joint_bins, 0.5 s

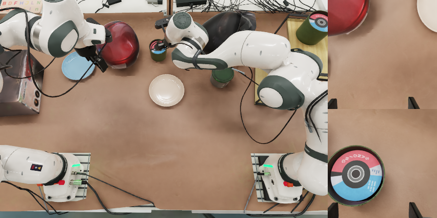R joints 34 49 9 -75 -24 144 35, 638 17 126, 36 15 -92, 38 -93 -1, 89. L joints -8 -16 -16 -133 -4 117 17, 416 324 301, 0 1 -100, -64 -77 0, 88. Camera -37 23 1038, 32 1 -95, 0 -100 -2

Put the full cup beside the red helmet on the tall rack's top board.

128 128 128 128 128 128 128 254 128 128 128 128 128 128 128 255
